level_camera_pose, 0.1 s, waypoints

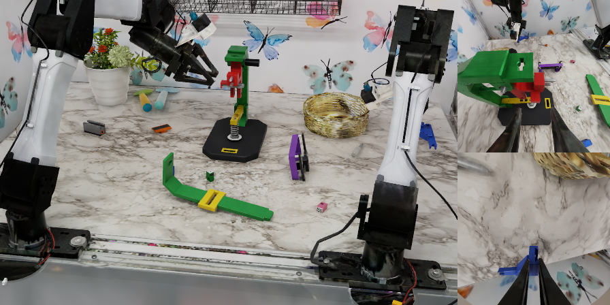R 433 554 1164, 18 97 14, 28 -19 94, 14. L -41 436 1156, 86 49 -16, -21 4 -98, 39. Camera 617, 0 48 88, 100 0 0
R608638541518597514528481594014 L490609539586549484479504402039

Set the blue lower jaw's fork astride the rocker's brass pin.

R608636541518597516527479594003 L490609539585550484479504402040
